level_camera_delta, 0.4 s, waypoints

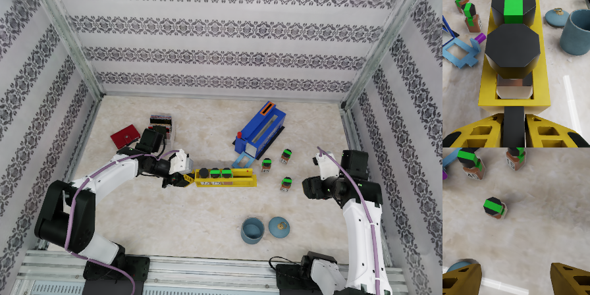R 303 772 353, -11 86 49, 98 0 22, 50. L -92 819 397, 82 57 -3, -4 0 -100, 12. Camera 954, 1 85 53, 100 -1 0

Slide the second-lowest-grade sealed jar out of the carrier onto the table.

R416520512507446509501 L500541500500500503488
